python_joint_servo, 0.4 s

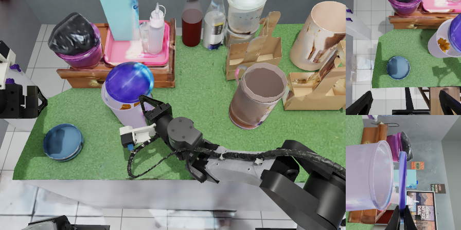R joints 55 110 55 53 17 -89, 344 103 186, 78 62 -4, 3 2 100, 8. L joints 12 76 98 -85 6 10, 271 349 303, 46 -1 -89, 0 -100 1, 93. Camera 4 -4 783, 44 4 -90, 2 -100 -4
right.servo_j([0.965, 1.928, 0.957, 0.933, 0.292, -1.557])
right.gripper.move(0.008)
left.servo_j([0.208, 1.328, 1.705, -1.477, 0.101, 0.180])
left.gripper.move(0.093)

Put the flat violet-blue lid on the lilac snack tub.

right.servo_j([0.975, 1.969, 1.008, 1.003, 0.245, -1.581])
right.gripper.move(0.004)
